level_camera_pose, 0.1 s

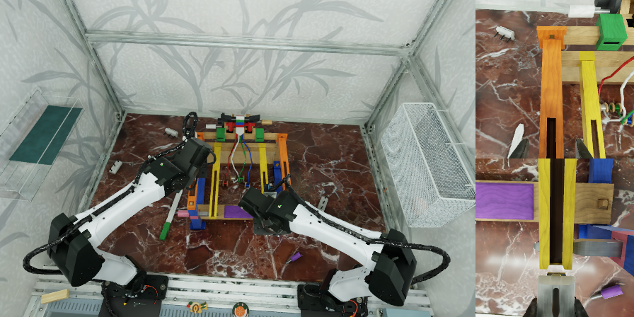R 98 833 324, 0 96 27, 100 0 0, 25. L -137 746 507, 1 69 72, 100 -1 0, 36. Camera 967, 0 82 57, 100 0 0
R524708331500596527600500500025 L466687377501569572600499500036

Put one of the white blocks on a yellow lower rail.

R524709331499597526600501500023 L466687377501569572600499500035
